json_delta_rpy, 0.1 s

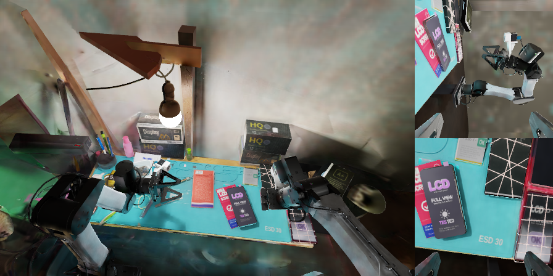R 255 -225 156, 35 5 -93, 14 -99 0, 87. L 263 114 156, 3 -100 -2, 1 -2 100, 91. Camera -110 -3 846, 67 4 -74, 10 -99 3

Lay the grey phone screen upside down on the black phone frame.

{"done": true}
